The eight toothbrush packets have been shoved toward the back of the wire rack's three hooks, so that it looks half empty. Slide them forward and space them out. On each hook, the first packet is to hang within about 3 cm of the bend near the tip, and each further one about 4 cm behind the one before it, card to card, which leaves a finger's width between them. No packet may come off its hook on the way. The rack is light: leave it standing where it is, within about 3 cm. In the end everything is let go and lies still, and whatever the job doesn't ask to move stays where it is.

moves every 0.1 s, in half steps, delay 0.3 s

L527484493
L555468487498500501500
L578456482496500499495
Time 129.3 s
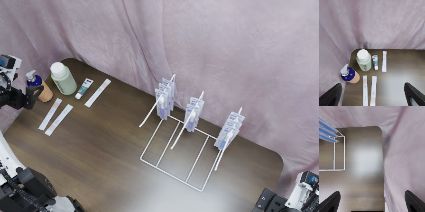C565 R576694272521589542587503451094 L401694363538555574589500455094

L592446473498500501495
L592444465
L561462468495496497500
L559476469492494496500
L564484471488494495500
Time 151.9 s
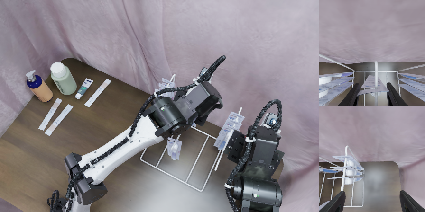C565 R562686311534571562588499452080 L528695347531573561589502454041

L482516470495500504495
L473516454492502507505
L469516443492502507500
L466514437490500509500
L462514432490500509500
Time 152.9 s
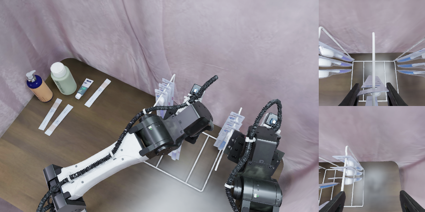C565 R562686311534571562588499452080 L521695332533573560588500453041

L473506473493498511500
L478508484495498510500
L482508489495498510500
L486506494496498508500
L487504493498498507500
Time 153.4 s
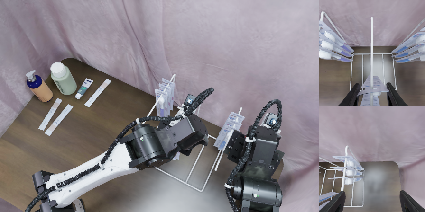C565 R562686311534571562588499452080 L517694325533575557588498452041

L490504495498500507500
L490504495498500507500
L490504495498500507500
L490504495498500507500
L490502495498500507538
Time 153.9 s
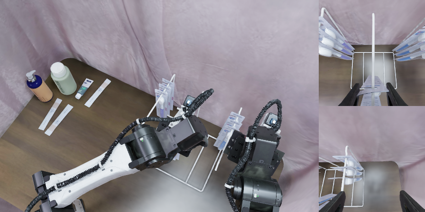C565 R562686311534571562588499452080 L517694324531576557588499453041

L491500497498500507538
L498492507499500503522
L507486517501500497500
L506456519
L506434519
L504446518
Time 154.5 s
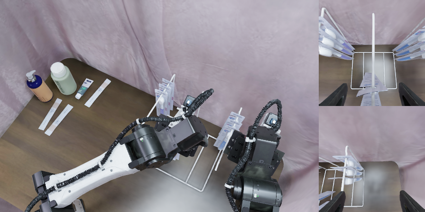C565 R562686311534571562588499452080 L517694324532576557588498453077

R491486511 L488482535493504513500
R483474524499498503500 L474516552488506523500
R475460535499498504500 L472514572488506523500
R468460552498498507500 L476516577489508518500
R463472556494500508500 L477526574488512516500
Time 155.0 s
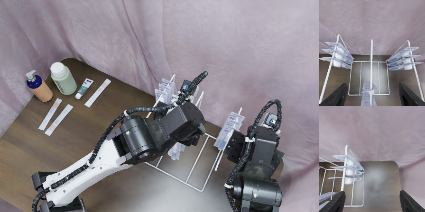C565 R562686311534571561588499452080 L517677328538569561588492454077

R458482559492500509500 L479538574486514517500
R470498539490500507500 L492542553488514514500
R484528530490502507500 L498552553487516512500
R498552528488502508500 L497560556489516512500
R501562542490500507500 L494566573488516510500
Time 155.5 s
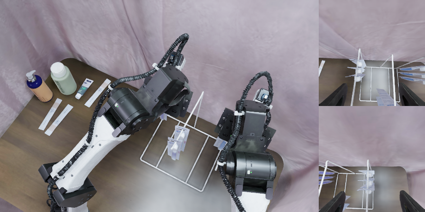C565 R555677324530571564589503455080 L509674345534570562590494457077

R499556542494498506500 L500558565492512507500
R505560549497498505500 L513564546493514504500
R507552550504498505500 L522576531492514502500
R506532546508498506500 L521566521494514502500
R501504537512496505500 L517520514501510496500
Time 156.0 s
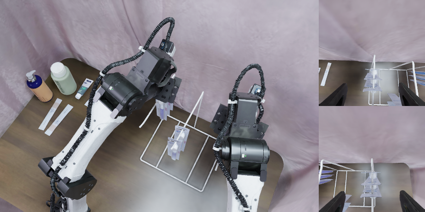C565 R554684326529576558589502454080 L503678355532573560590497456077

R501486531516496503500 L512482511507508489500
R502488527513498502500 L508474506507506489500
R503490522511498503500 L505484503502506493500
R499494511505498503500 L498502494497506499500
R494500500501500504500 L494514487493504504500
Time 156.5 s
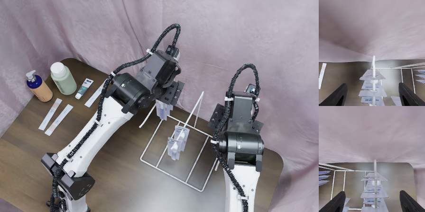C565 R554692330528579555589501454080 L506690359531576556588499453077

R491504492499500503495 L490520480490504507495
R491508484496500501495 L488520476490502507495
R491506480494502502490 L487524471488502508490
R491494480498502501490 L483524474488502508490
R491488478500502500491 L485522473488500508493
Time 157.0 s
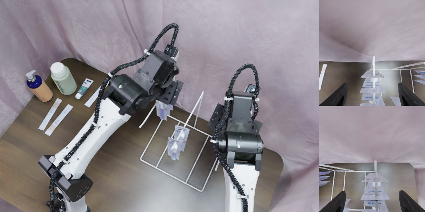C565 R554693330527579554589501453077 L505689358532576557588498453074

R492488473497502499500 L488522474488500510500
R493490471 L487524473488500510500
R493490473497500499500 L486524475488500510500
R495488478 L487520479490500509500
R497484484 L489516485492500507500
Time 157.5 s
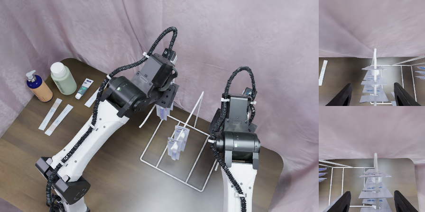C565 R552696328527582551588500453064 L503690355530578555588499453063

R498484486 L491514486492500507500
R498484488 L492514488491500505500
R496484489 L494514487491500505500
R496484489 L494512489493502504500
R498484488 L494512489493502504500
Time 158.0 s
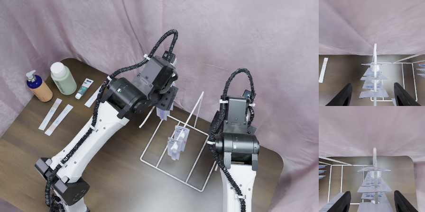C565 R552697327527583549588499453064 L502691354528579554589500454063

R498484488 L494512489493502504500
R498484488 L494512489493502504500
R498484488 L494512489493502504500
R498484488 L494512489493502504500
R499484490 L495512491493502504500
R498490492 L498508492495502504500
R499496496 L500506494
R499496498 L501504497
R499496498 L503502497
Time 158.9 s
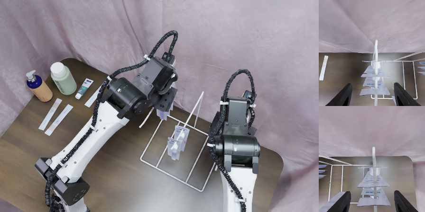C565 R552695326528582550588499453064 L501692353527581553589501454063

R499496498 L504502499
R499496498 L504502499
R499496498 L504502499
R499496498 L504502499
R499496498 L504502499
R499496498 L504502499
R499496498 L504502499
R500496500 L504502499
L504502499
L504502499
L504502499
R499502496498502501495 L501504496498500501500
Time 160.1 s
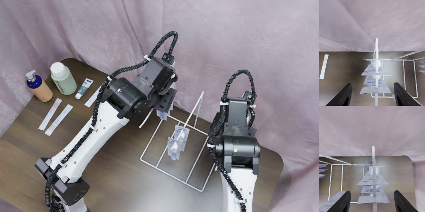C565 R552695325528582550588499453064 L501693353526581552589501454063

R498504492497502499495 L496506493499498503500
R498504492497502499490 L496506493
R500502494498500501490 L496504493
R501504496498500501490 L494502495
R501504497498500501490 L495500497
R501504497498500501490 L495500497
R501504497498500501490 L495500497
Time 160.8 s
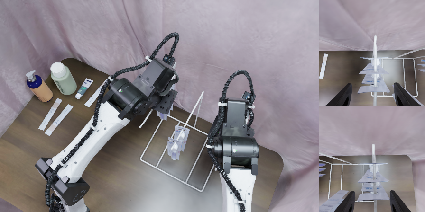C565 R551695324528582549588498452050 L501694352526582551588501453063

R502512499498500501490 L495500497
R502520499498500501495 L495500497
R495518485498500501495 L495500497
R488518474498500501495 L495500497
R477518461496500501505 L496498499
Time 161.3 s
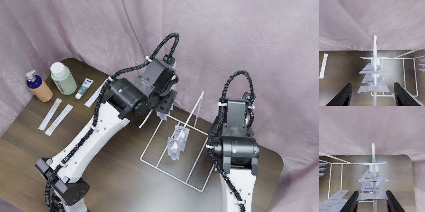C565 R551695324528582549588498452041 L501694352526582551588501453063

R470516453495500504500 L496498501
R469514447495500504500 L496500501501498502495
R468514445495502504500 L496500501501498502495
R469514443493502504500 L496498501503498501490
R471512442492502502500 L497498503503498501490
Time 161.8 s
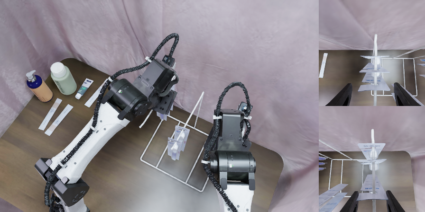C565 R548695317528582550588499453041 L501694351526582551589501454062

R475514447492502502500 L497498503503498501490
R476512451494502502500 L497498503503498501490
R484506463494504502500 L497498503503498501490
R490500474494504502500 L497498503503498501490
R496502487 L497506503503498501490
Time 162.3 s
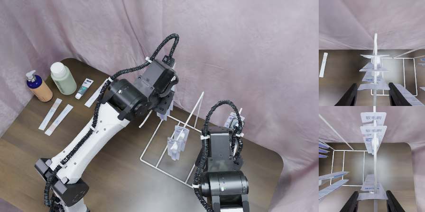C565 R541694306527582550589499454041 L501694351525582551589501454045

R500500494 L497514503502500499495
L491512492500500500495
L485510480498500501495
L478508465497500503505
L475508453
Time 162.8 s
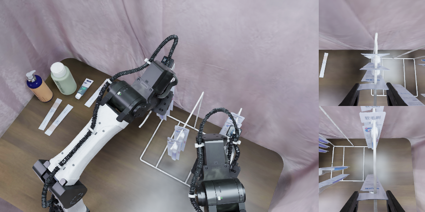C565 R539694302527583548588499453041 L500694351526581552589501454040

L471506446495500504500
L468504445493500504500
R500498506502500499538 L469504447493500504500
R499498509502500499538 L469504449495500504500
R503492522506500500522 L470502453
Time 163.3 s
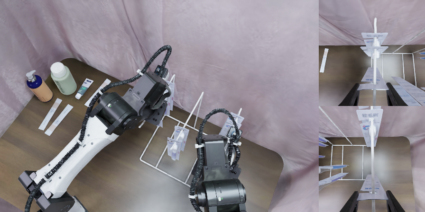C565 R539694300527584547588499452041 L496693342527581552588501453040

R507484536511500503500 L472502458
R521486560513498502500 L481498472
R533492584513498500500 L486494483
R530500581509496501500 L492496494
R528502590511492501500 L496496499
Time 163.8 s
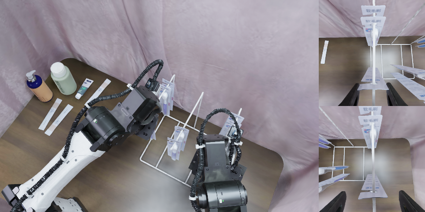C565 R539692301527583549588500452077 L491692332527583550588500452040

R528498596513488500500 L499494503
R536492608516488499500 L501492504
R526496590515490500500 L501492504
R526500590513490500500 L501492504
R529498593513488500500 L501492504
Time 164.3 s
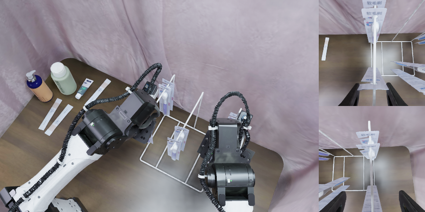C565 R545691311528582551587501450077 L489692330526584549588501453040

R541496609516490499500 L501492504
R532504588512490498500 L501492504
R526508582508490500500 L502494506
R526504582506490500500 L504498505
R521502567507490502500 L504500505
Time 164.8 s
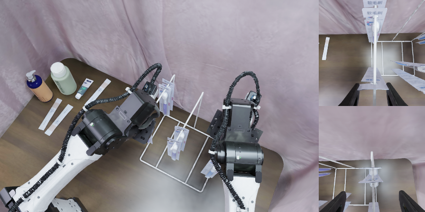C565 R553690326528578555587503451077 L489692330525583549588501453040

R515518539501492502500 L504500505
R505528517494492502500 L504500505498500501538
R502524514496492501500 L504496505500500500538
R498528507492492502500 L512490517501500496522
R493534498488494502500 L519488528504500492500
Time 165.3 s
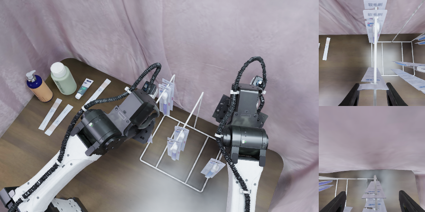C565 R557688336529575560588505452077 L489691330525583549588501453048

R489538487484496503495 L535492552504502492500
R486542477480496502495 L549500575504504492500
R492538482484498501490 L547506569504504492500
R490534482485498500490 L553508574506506492500
R490526482487498500493 L556502577508508491500
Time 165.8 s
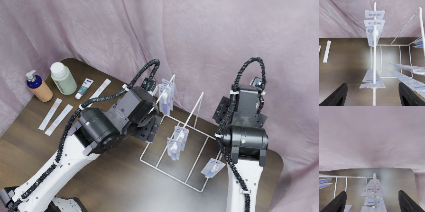C565 R556689334528577557588503452075 L490687332527581552589500454077

R490520480489500499500 L562498590511508488500
R493512485494500500500 L565502599509508489500
R496510489 L567506599509510489500
R500504492 L567504599509510489500
R500502492 L560508590508510491500
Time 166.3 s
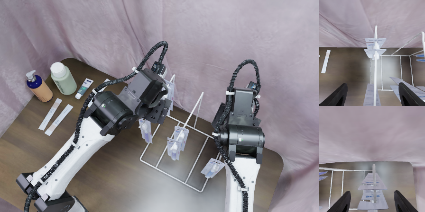C565 R555694331528581551588500453064 L497688345529579554589499454077

R500500494 L554508579505508494500
R500500494 L542508560503508495500
R500500494 L529510539501508497500
R500500494 L515518520497506499500
R500500494 L509516516497506499500
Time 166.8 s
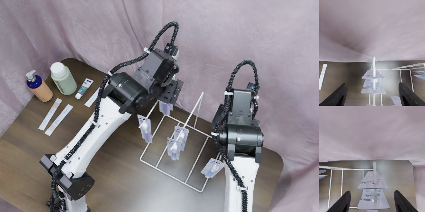C565 R554695331528582550588499453064 L505688359532576557588498453077

R500500494 L509518516
R500500494 L505524509494504502500
R501496496 L500528500494502506500
R500494500 L496534493490502507495
L494536487488502510495
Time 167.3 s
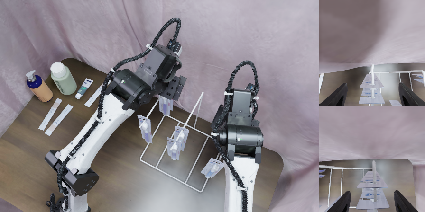C565 R554696330528583549588499453064 L507687361533575558588498452077

L489538487488500510490
L490534488490500509490
L489532487490500507493
L491522484492498507500
L490518482494498506500
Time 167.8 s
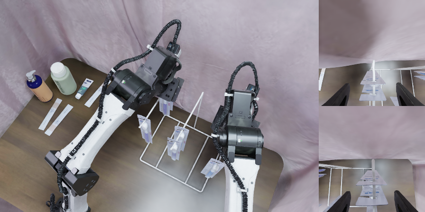C565 R554695330528583549588499453064 L506689360532577555588498452070

L490516482495498506500
R501498504 L490512488
R501498504 L491508492
R501498504 L494502495
R502498506 L494504495
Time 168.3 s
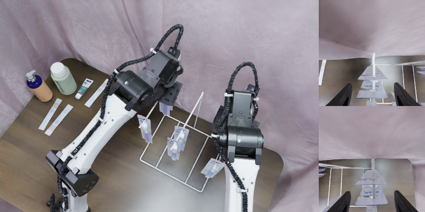C565 R554695329528583549588499453064 L505693358527581552588500453063

R502496506 L495504497
R502496506 L497504497
R502496506 L495504497
R502496506 L497504497
R502496506 L497504497
R502496506 L497504497
R502496506 L495504497
R502496506 L497504497
R502496506 L497504497
R502498506 L497504497
R502496506 L497504497
R501498504 L497504497
R501498504 L497502497
R501498504
R501498504
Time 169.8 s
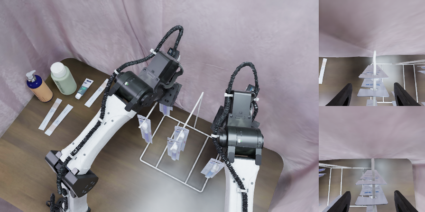C565 R554695329528583549588499453064 L505694357526581552588501453063

hold
R501498504
hold
R501498504
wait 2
R499498503502500499495 L498500501
R495498504502502499495 L497502499500498500500
R495498504502502499490
R497498503502502499490
R497498503502500499490
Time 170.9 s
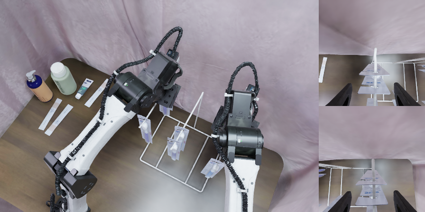C565 R554695330528582549588499453061 L504694356526582551588501453063

R499498503502500499490
R499500503502500499490
R499500503500500500490
R498508501500500500490
R498514501500500500495
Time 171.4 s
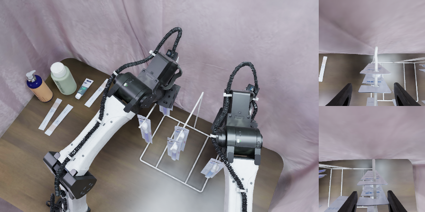C565 R554695330528582550588499452043 L503694356525582551589501454063

R490514488500500500495
R485514478496500501495
R477514461494500502505
R471514455492500502500
R469514447490500503500 L500500500500500500495
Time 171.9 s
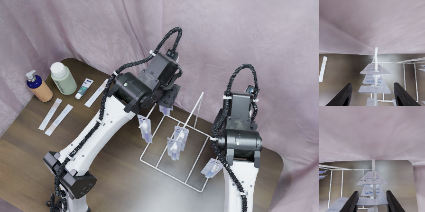C565 R554695329529581552588500452041 L504694356526582551589501454063

R467514443490500503500 L500500500500500500495
R469514443490500503500 L500500500500500500490
R469514441490500503500 L500500500500500500490
R472514446490500503500 L500500500500500500490
R477516448489500504500 L500500500500500500490
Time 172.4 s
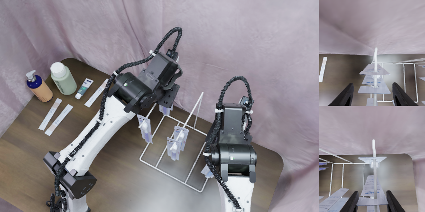C565 R549695321528581551588500452041 L504694357526582552589501454057

R480508458490500503500 L500500500500500500490
R485502465490500501500 L500500500500500500490
R492506475490502501500 L500508500500500500490
R494510481490500501500 L500516500500500500495
R497508484490500501500 L491514486498500501495
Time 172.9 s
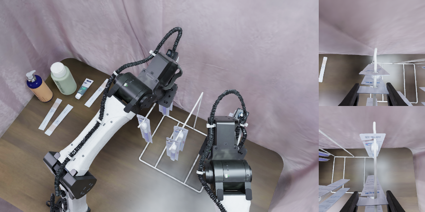C565 R544694313527581552588501453041 L504694357526582552589501454041

R498508486492500500500 L485512471497502503495
R498508486492500500500 L475512453493502504505
R496506489492500500500 L467510441491502505500
R496506489492500500500 L464510438491502505500
R496506489492500500500 L463510436489500506500
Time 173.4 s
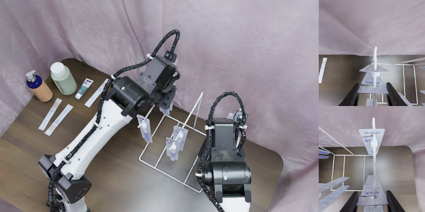C565 R544694312527582550588500452041 L503694356527580554589500454040

R496504489494500500538 L466510439490500507500
R497500490494500500538 L467508443490500507500
R502492506498500501522 L471506455490500507500
R508486518505500503500 L474502464492500507500
R521486546512498498500 L482504476492500507500
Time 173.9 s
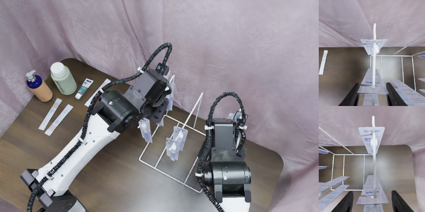C565 R544694311527583549588500452067 L497693344528581552588500453040

R532494568517498493500 L486508483492500507500
R543492591526496488500 L490508488493500504500
R548494606529494485500 L491506490495500504500
R546500605527494485500 L493506492495500504500
R549508608524494484500 L493506492495500504500
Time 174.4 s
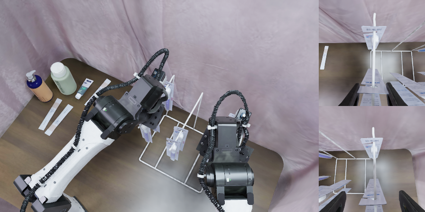C565 R545690314528579555588503452077 L495692340527582551588500453040

R550512612522494485500 L493506492495500504500
R548512606520494485500 L491506492495500504500
R546514599513496488500 L493506492495500504500
R539512590508494491500 L493504492
R529506571505494494500 L494502494497500503538
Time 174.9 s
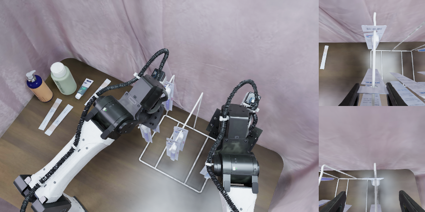C565 R553687329532566568588505453078 L495692340527582550588500453040

R519498548505494496500 L494498494497500503538
R510498531506494498500 L504490505499502498522
R507498527506494498500 L512482517502502493500
R502508518502494499500 L525480540509504489500
R499516511497496499500 L538482559515504487500
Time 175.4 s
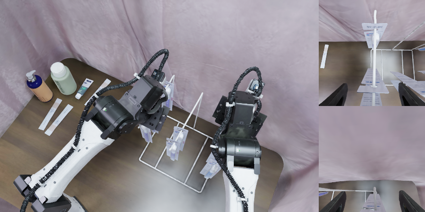C565 R558689339535563569588503453078 L494693339526583550588500453077

R496524501494496500495 L551490582519506486500
R491530492489498499495 L560494596522506485500
R494532487487500500490 L559496593521506487500
R495528483487500500490 L561494594521508487500
R491528478487500500493 L562494596521508487500
